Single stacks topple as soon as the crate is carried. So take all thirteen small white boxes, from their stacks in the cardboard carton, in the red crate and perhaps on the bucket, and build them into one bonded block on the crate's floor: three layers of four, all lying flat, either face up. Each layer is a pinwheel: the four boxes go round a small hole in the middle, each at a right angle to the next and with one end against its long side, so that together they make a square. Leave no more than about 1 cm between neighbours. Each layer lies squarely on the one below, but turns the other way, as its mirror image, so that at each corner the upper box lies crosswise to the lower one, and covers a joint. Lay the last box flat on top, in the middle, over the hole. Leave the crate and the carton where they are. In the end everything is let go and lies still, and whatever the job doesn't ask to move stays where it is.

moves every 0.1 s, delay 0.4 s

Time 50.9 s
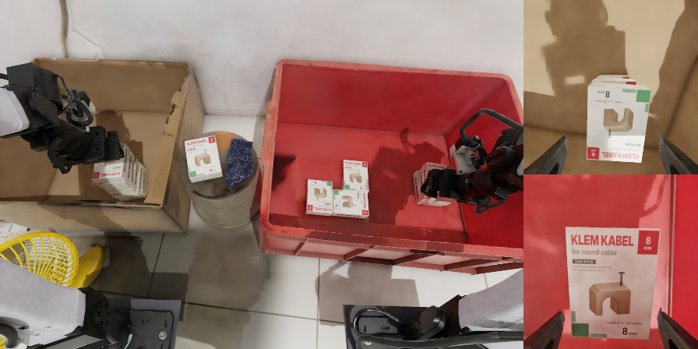C565 R612665315504597525598501481084 L410642327496597525598500517083

hold
hold
hold
hold
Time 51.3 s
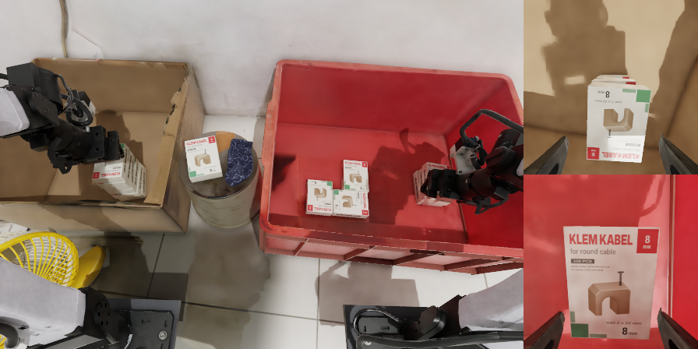C565 R612665314504597525598501480084 L410642327496597525598500517083

hold
hold
hold
hold
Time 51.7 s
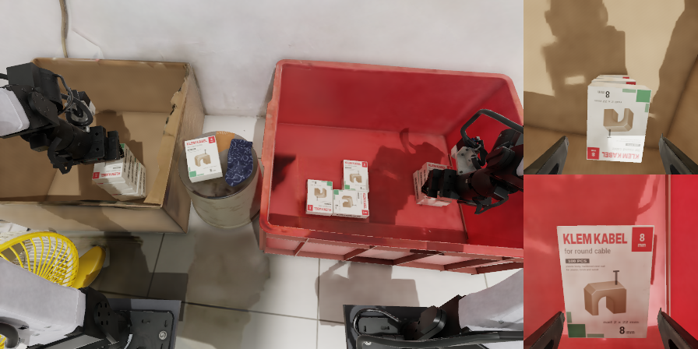C565 R612665314506597524598500478084 L410642327496597525598500517083

R499500501500499500470
R499500501500499500470
R500500500500499500486
R500500500500500500490
R500500500500500500490
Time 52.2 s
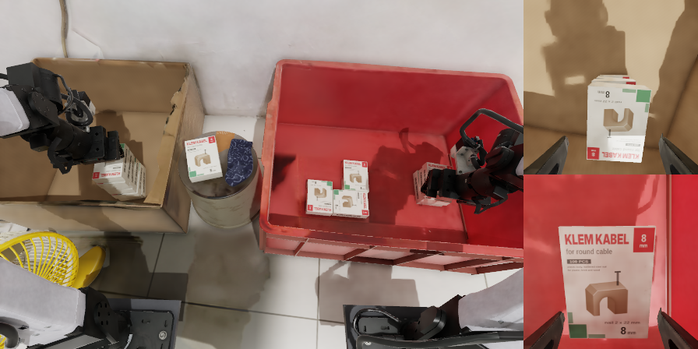C565 R612666314506597524598500478076 L410642327496597525598500517083

R500500500500500500490
R502493504502500499490
R504486507504500498490
R504475507504500498490
R504464508505500497490
R503451509505492497490
R503444513506484496490
R499443518507477495490
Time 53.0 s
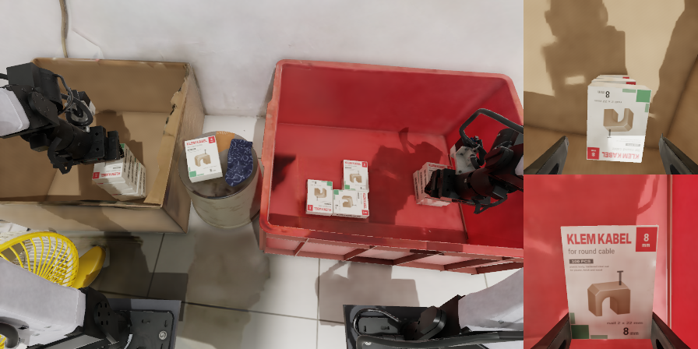C565 R612665314506597524598500479065 L410642327496597525598500517083

R495443522509473495490
R485449524509471496490
R477455526509470496490
R471467526508470497490
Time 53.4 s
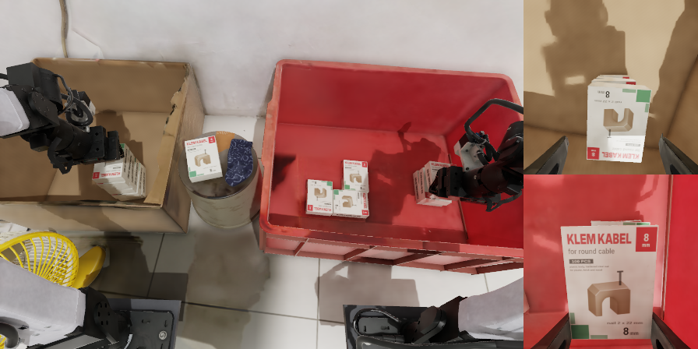C565 R610657312503598520599500485065 L410642327496597525598500517083

R467475525507471498490
R466482523505471499490
R465487523505472500490
R465491524505472500490
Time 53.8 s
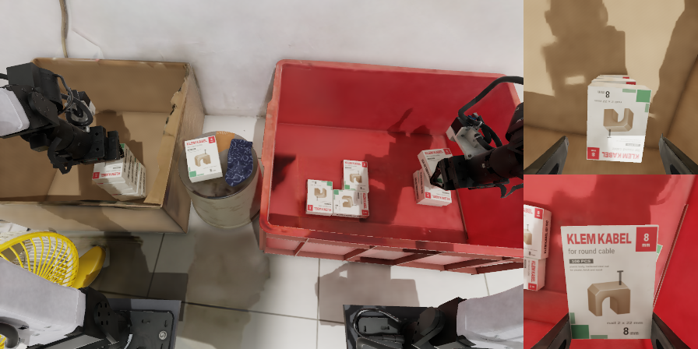C565 R604647316498598522599500513065 L410642327496597525598500517083

R464497522504473501490
R463501521503472501490
R464502520503473502490
R464502521504472502490
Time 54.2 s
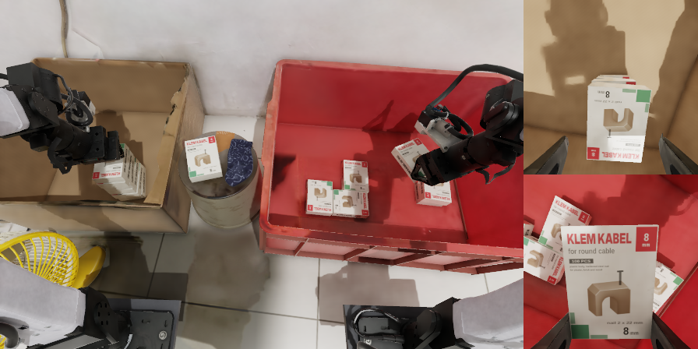C565 R592645320492597521591499541065 L410642327496597525598500517083

R464503521504473502490
R464505521504472502490
R464506521504472502490
R464508521504472502490
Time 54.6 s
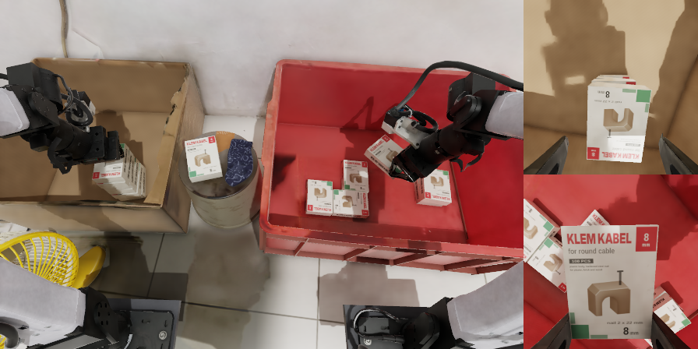C565 R580648325486597518577499564065 L410642327496597525598500517083

R464508521505472502490
R465510520504472503490
R466511520504472503490
R470513519504474503490
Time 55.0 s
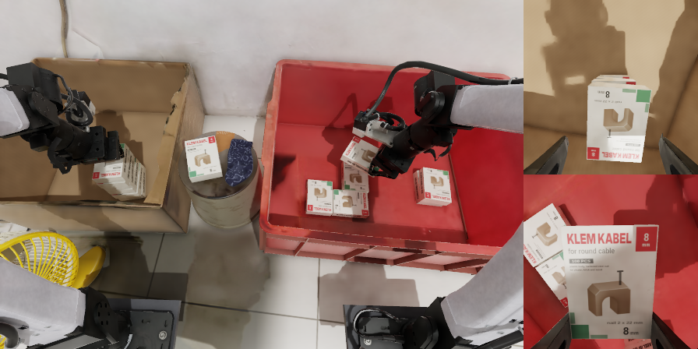C565 R569653329481597513556500583065 L410642327496597525598500517083

R474512515504476503490
R479510513503480503490
R486508511503486503490
R491507510504492503490
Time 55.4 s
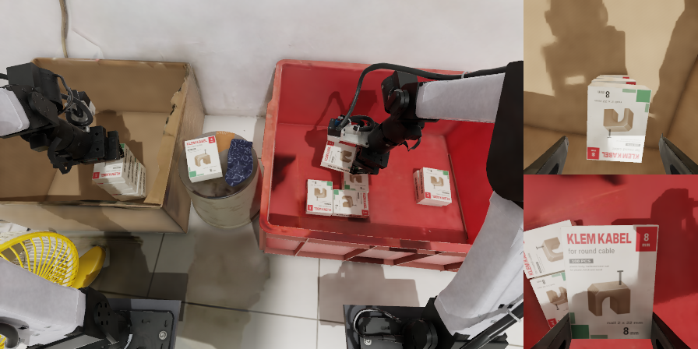C565 R558659334477597508531500595065 L410642327496597525598500517083

R495506507503495503490
R496505506502497503490
R496505504501498503490
R496505505501498503490
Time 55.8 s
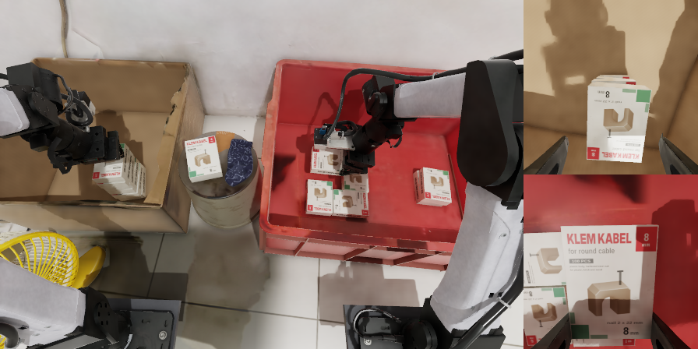C565 R553665336476597504514500599065 L410642327496597525598500517083

R496505505502498503490
R496504505502498503490
R496501504502499503490
R496499502501499503490
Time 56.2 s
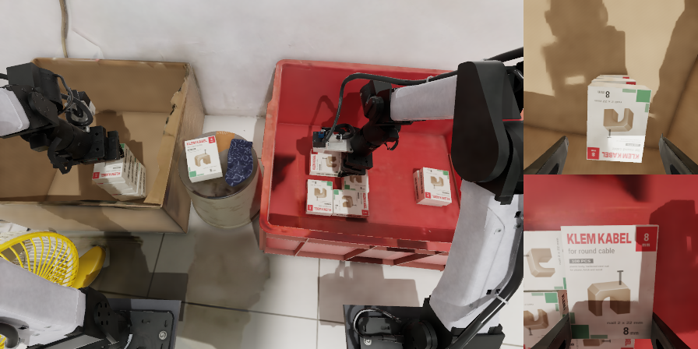C565 R552668336476597504512499599065 L410642327496597525598500517083

R496499501500499503490
R496499501500499503490
R496499501500499503490
R496498501500499503490
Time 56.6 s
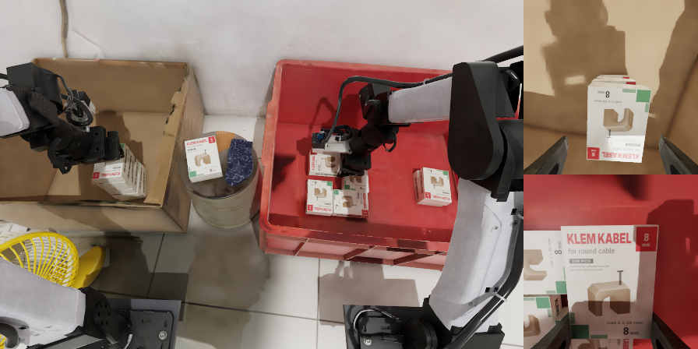C565 R552670337475597506512497599065 L410642327496597525598500517084

R497498501
R498498501
R499499502
R500499502
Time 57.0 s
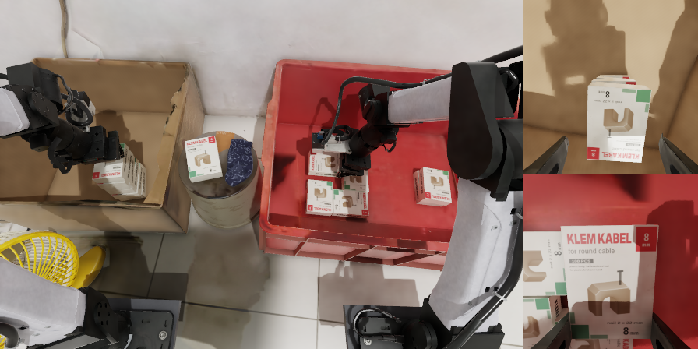C565 R552670337475597505512498599065 L410642327496597525598500517084

R501499502
R501498503
R501498503
R501498503
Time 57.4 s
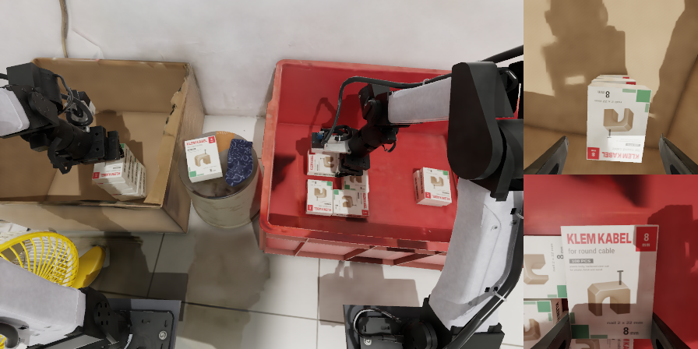C565 R551670337473596505511498599065 L410642327496597525598500517084

hold
hold
hold
hold
R501507500
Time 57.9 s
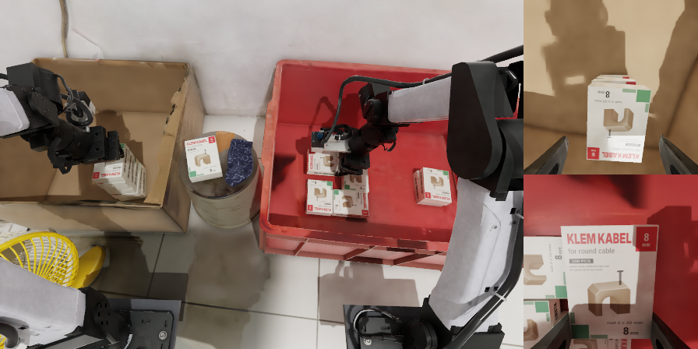C565 R551670338473596506511497599065 L410642327496597525598500517084

R502512500
R502516499500500499490
R502515500
R502513499
R502511498
R503509495498500497490
R505508493497500496490
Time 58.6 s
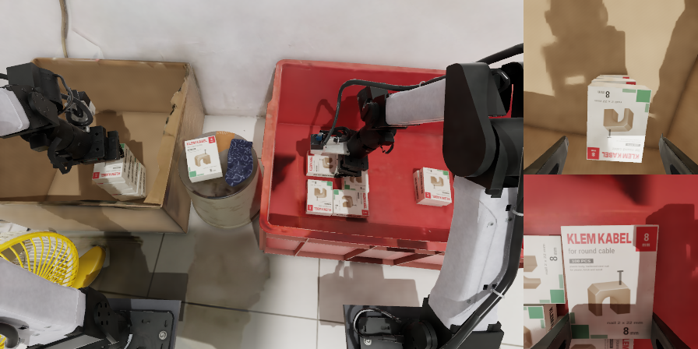C565 R551673338473596506510497599065 L410642327496597525598500517084

R506508492497500496490
R506507494497500496490
R505505495498500497490
R504504497
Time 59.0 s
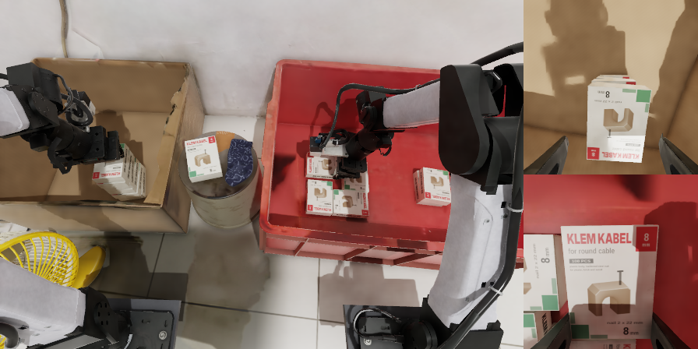C565 R551675338473596505510497599065 L410642327496597525598500517084

R504503498
R503503498
R503503497
R502502497
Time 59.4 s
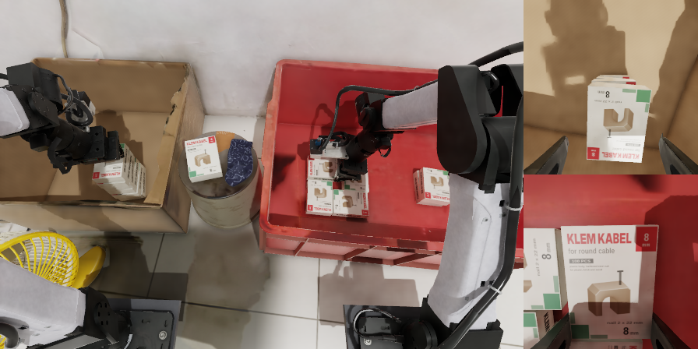C565 R552676337475597504510499599065 L410642327496597525598500517084

R502502497
R501502497
R501502497
R500502497
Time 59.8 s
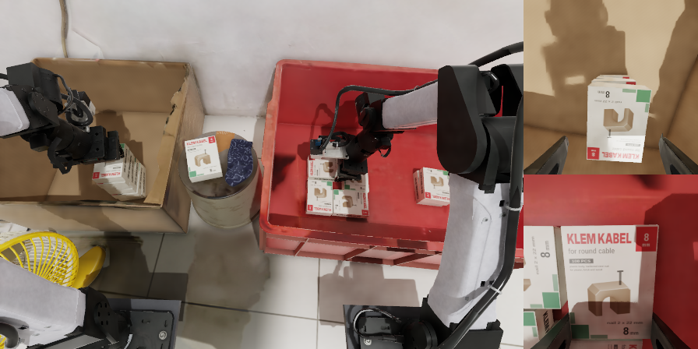C565 R552676337476597504510499599065 L410642327496597525598500517084

R500501497
R500501497
R500501498
R500501498
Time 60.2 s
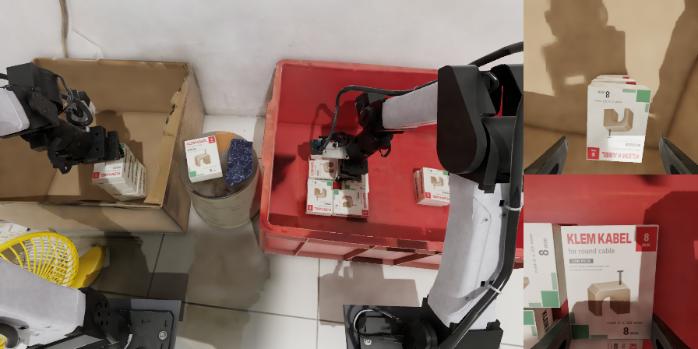C565 R553676337476597504510499599065 L410642327496597525598500517084

R500501498
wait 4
R499499501500500500520
R498498502501500501520
R498488509504500501513
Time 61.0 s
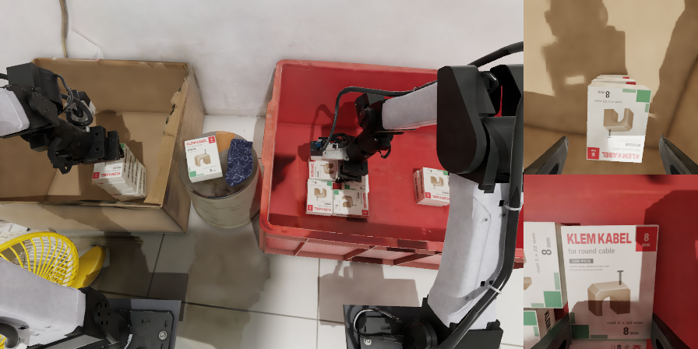C565 R553677336476597503510499599065 L410642327496597525598500517084

R497478514507500502500
R497466515507500502500
R497454515508500502500
R497443516508500502500
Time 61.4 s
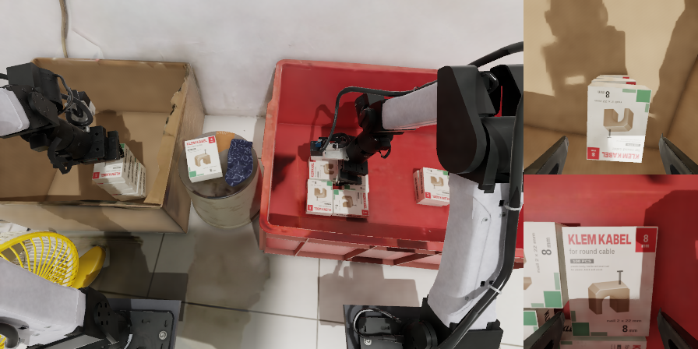C565 R553677336476597503510499599084 L410642327496597525598500517084

R497440515508500502500
R507452511507508502500
R517462511508516503500
R526470505506523503500
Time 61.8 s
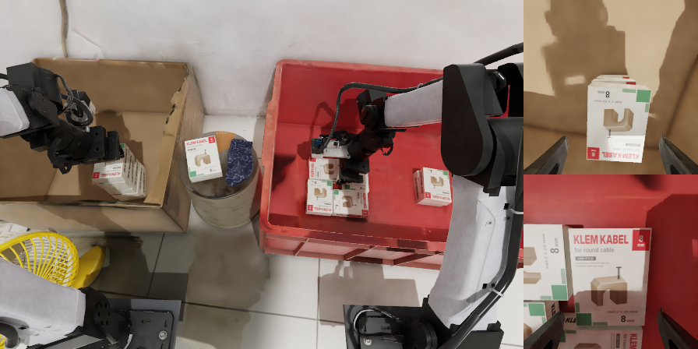C565 R553672336476597503510499599084 L410642327496597525598500517084

R532474502504528503500
R531473503505529504500
R530472504505529504500
R530472504505529503500
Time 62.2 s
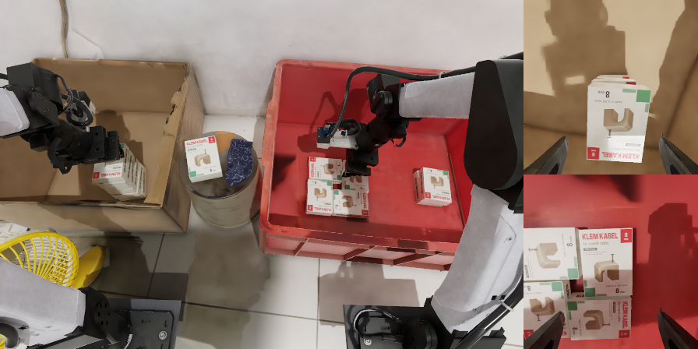C565 R555662336476597507516497599084 L410642327496597525598500517084

R530473504505529503500
R531474503505529503500
R533475502506530503500
R533476502506530502500
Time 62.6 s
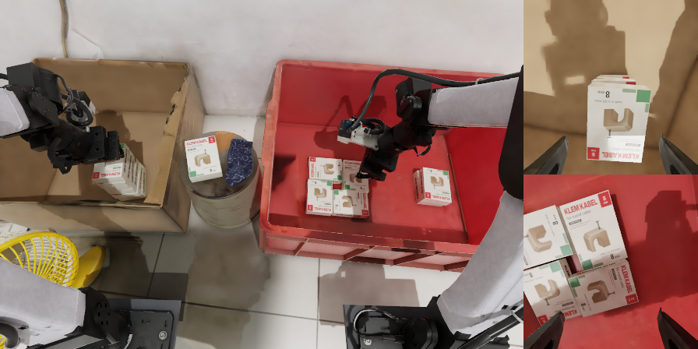C565 R566659333477596514542497591084 L410642327496597525598500517084

R533476501505530502500
R534477501505530502500
R536477501506530501500
R537478501506530501500
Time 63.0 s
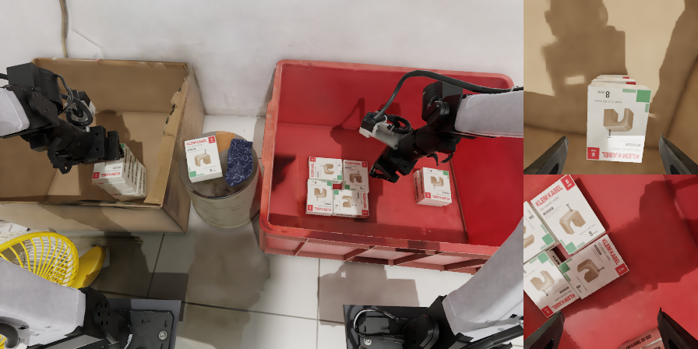C565 R575656331480596521565497576084 L410642327496597525598500517084

R537479500505530500500
R537482500505530500500
R537484499505530500500
R537489497504530500500
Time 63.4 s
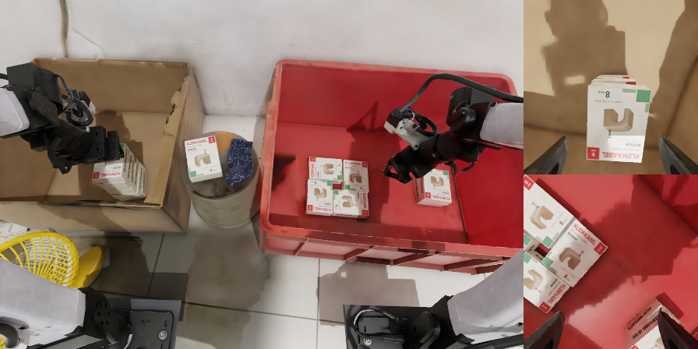C565 R585654329485595527584498555084 L410642327496597525598500517084

R537493495503530501500
R536497494502530501500
R536502493501530501500
R534505492500529500500
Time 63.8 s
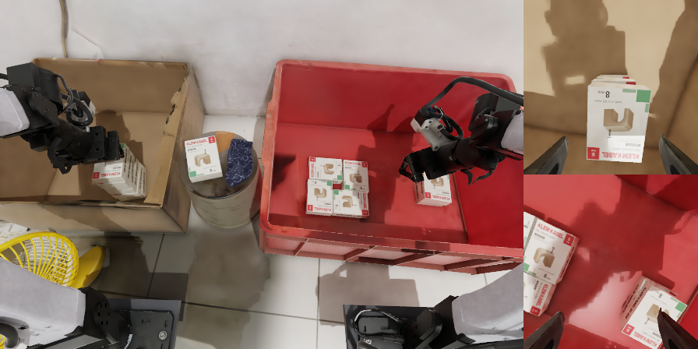C565 R595653327492595531596499529084 L410642327496597525598500517084

R530509492500527501500
R524508492499522501500
R516510495500516500500
R510510499500510499500
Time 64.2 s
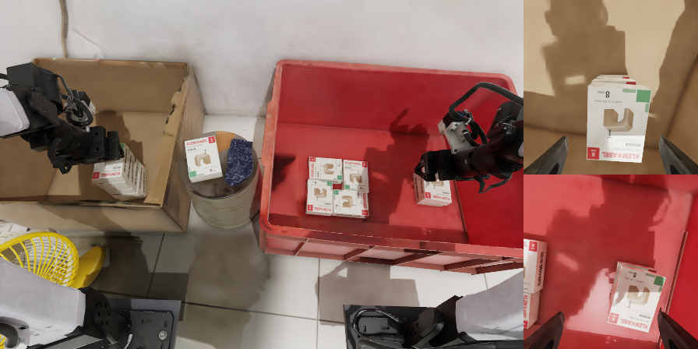C565 R606654325500594533600499502084 L410642327496597525598500517084

R506511499500506500500
R505510499500505500500
R505507500501504499500
R506506500501504499500
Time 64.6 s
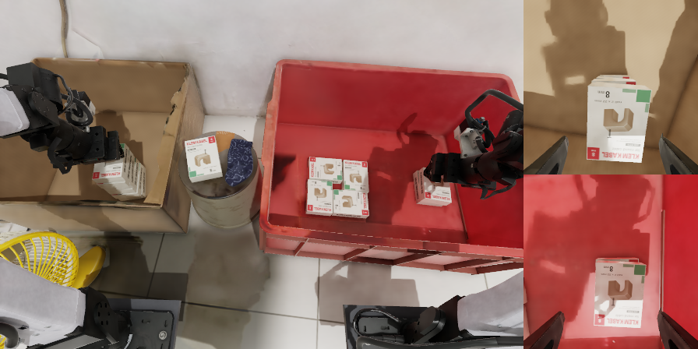C565 R611658323505595532599500484084 L410642327496597525598500517084

R505507500501504499500
R505507500500504499500
R505504500500504499500
R506500500501504499500
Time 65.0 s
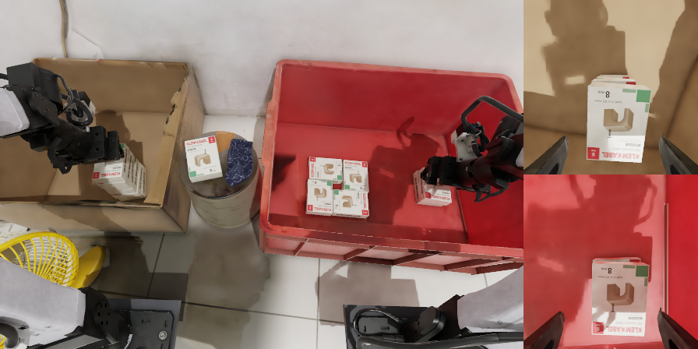C565 R612662322505595532599500483084 L410642327496597525598500517084

R506498501501503499500
R506497501501503499500
R506497501501503499500
R506497501501503499500
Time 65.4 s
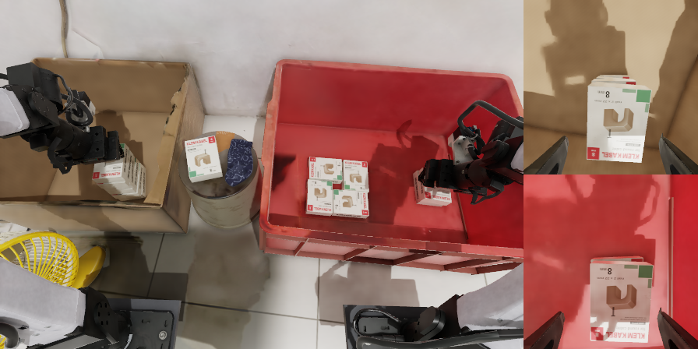C565 R611664322505595531598500483084 L410642327496597525598500517084

R505497501501503499500
R504497502
R503498502
R502498502
R501498502
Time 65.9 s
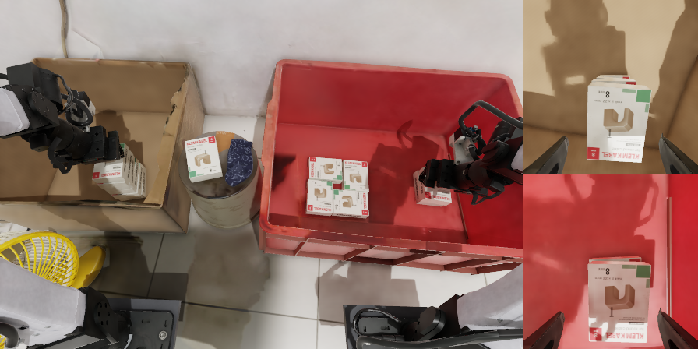C565 R612664322505595531598500482084 L410642327496597525598500517084

R501498501
R501498501
R501498501
R501498502
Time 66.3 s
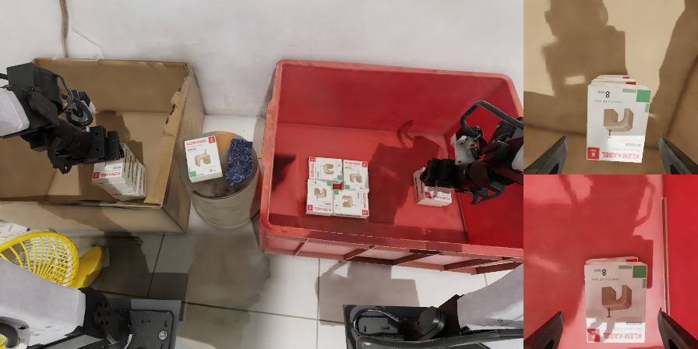C565 R613664322507595532598500480084 L410642327496597525598500517084

R500498502
R500498501
R500498501
R500498501
R500498501
R501505501
R502511501
R501516498
R498521493497499502500
R496522491496499503500
R496521492497499502500
R496520493497498502500
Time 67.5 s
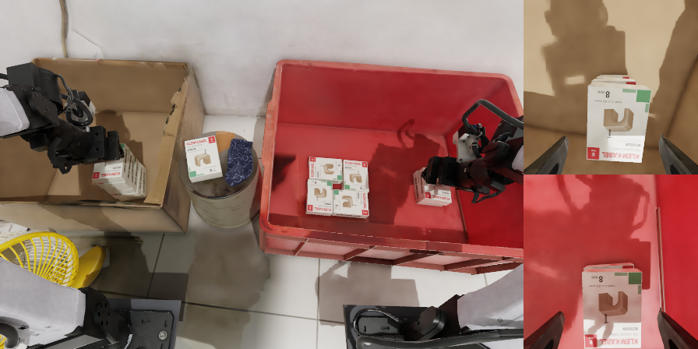C565 R614663324508594534598499479084 L410642327496597525598500517084

R495520492497498502500
R495520491496498503500
R495517491497498502500
R495515492497498502500
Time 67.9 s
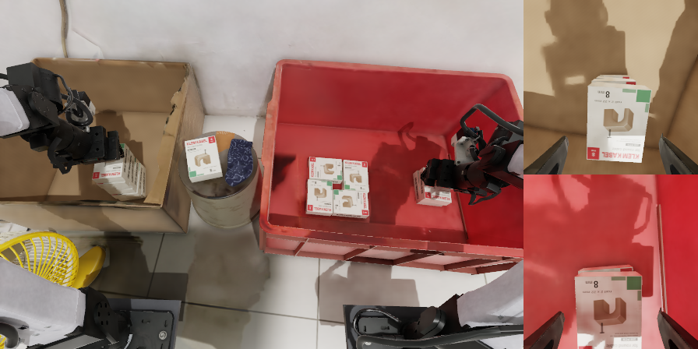C565 R615667324509593535598498479084 L410642327496597525598500517084

R494512492497498502500
R493512491496498503500
R494512491497498503500
R494512492497498502500
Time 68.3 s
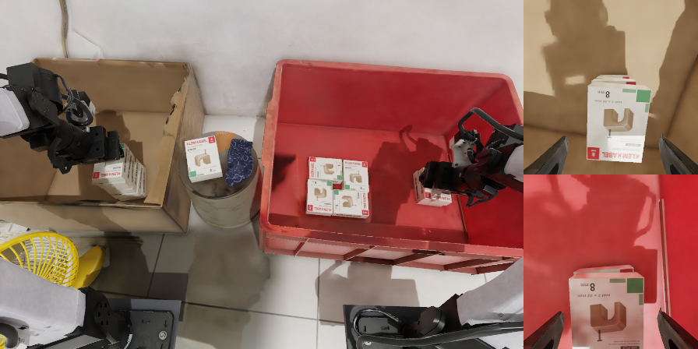C565 R615669324509593535598498479084 L410642327496597525598500517084

R494510493497498502500
R495506496498498502500
R497503499
R498501500
